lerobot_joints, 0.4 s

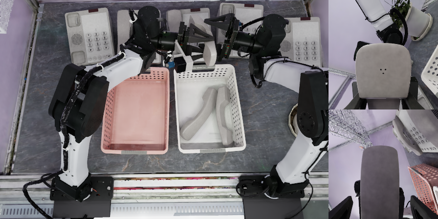R joints 7 115 63 48 -67 109, 448 -91 191, 29 96 -3, -37 8 -93, 83. L joints -29 127 87 36 70 73, 390 -94 214, -16 -99 -1, -35 6 -93, 48. Camera 16 28 796, 30 1 -95, -1 -100 -1
{"right_j1.pos": 7.5, "right_j2.pos": 115.3, "right_j3.pos": 63.2, "right_j4.pos": 48.2, "right_j5.pos": -66.6, "right_j6.pos": 108.5, "right_grip.pos": 89, "left_j1.pos": -29.4, "left_j2.pos": 126.8, "left_j3.pos": 87.1, "left_j4.pos": 36.4, "left_j5.pos": 69.9, "left_j6.pos": 72.7, "left_grip.pos": 52}

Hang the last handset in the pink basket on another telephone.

{"right_j1.pos": 7.5, "right_j2.pos": 115.5, "right_j3.pos": 63.6, "right_j4.pos": 48.7, "right_j5.pos": -66.5, "right_j6.pos": 108.8, "right_grip.pos": 89, "left_j1.pos": -29.5, "left_j2.pos": 126.6, "left_j3.pos": 86.9, "left_j4.pos": 36.3, "left_j5.pos": 69.7, "left_j6.pos": 72.8, "left_grip.pos": 5}
